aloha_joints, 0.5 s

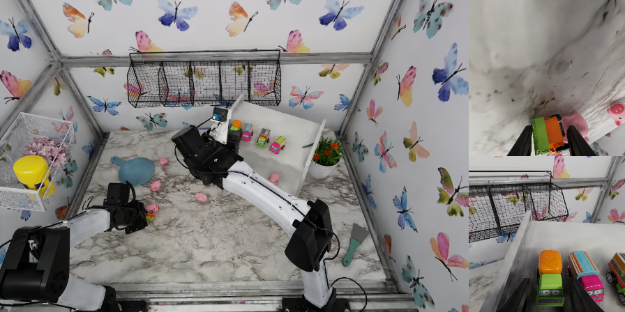R joints 52 111 112 -41 73 34, 411 -62 355, 88 -44 -20, -43 -90 6, 39. L joints -3 87 37 -15 10 -110, 305 263 24, 41 -19 -89, 89 30 35, 34. Camera -122 -61 893, 63 -1 -77, -1 -100 0
[-0.058, 1.515, 0.648, -0.261, 0.168, -1.925, 0.39, 0.900, 1.930, 1.959, -0.712, 1.271, 0.594, 0.44]

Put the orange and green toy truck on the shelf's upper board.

[-0.059, 1.405, 0.738, -0.488, 0.186, -1.905, 0.34, 0.957, 1.954, 2.130, -0.912, 1.314, 0.648, 0.45]
